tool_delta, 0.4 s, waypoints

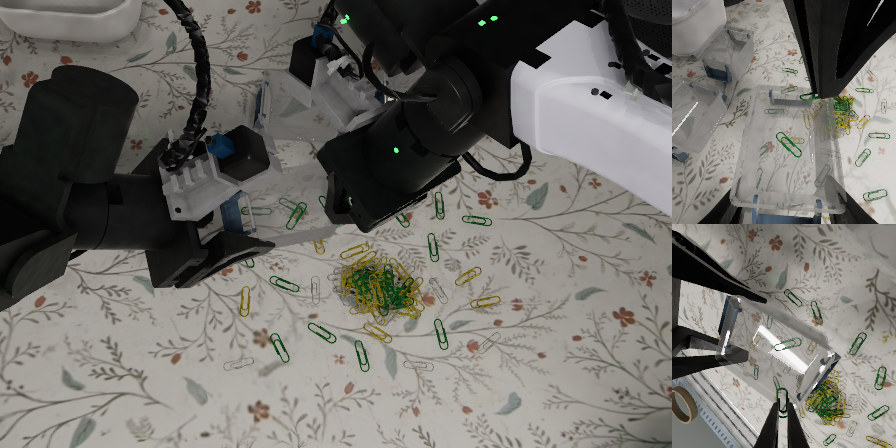R 32 599 241, -42 90 -10, 71 39 58, 6. L -42 633 247, 77 60 21, 28 -2 -96, 56. Camera 704, 4 93 36, 100 -5 0

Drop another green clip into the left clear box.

R529484486504514495494 L500500500500500500459
